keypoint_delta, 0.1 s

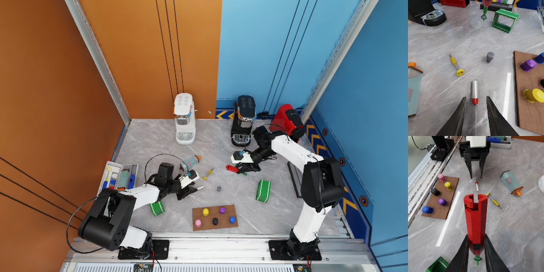R 157 748 426, -68 72 -16, -24 -1 97, 24. L -50 829 377, 75 60 27, 34 -1 -94, 34. Camera 877, 0 76 64, 100 0 0

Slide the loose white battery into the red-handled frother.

R500499499490497521502497475 L500500500502500496498500505
